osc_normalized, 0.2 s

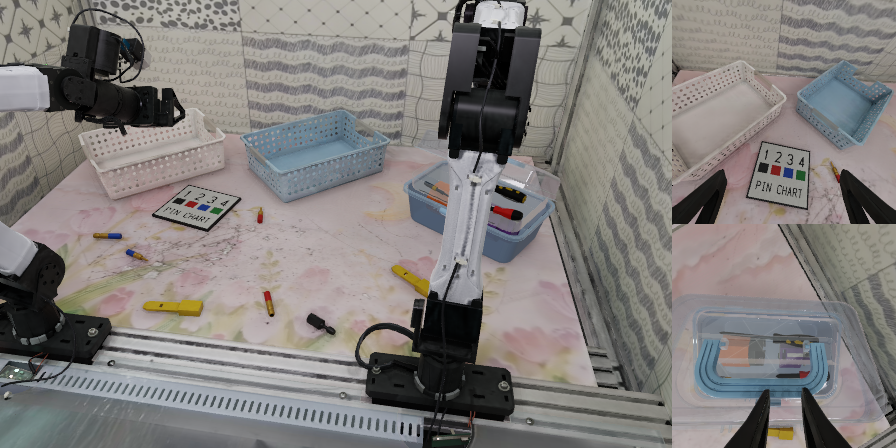R 395 -386 207, 27 -24 -93, -53 -85 7, 28. L 359 236 229, 84 -14 -53, -8 -99 14, 94. Camera -486 -237 638, 80 13 -59, 16 -99 0

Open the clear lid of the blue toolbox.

[-0.044, 0.109, 0.032, -0.131, -0.163, 0.001, 1.00, 0.000, 0.000, 0.000, 0.000, 0.000, 0.000, -1.00]
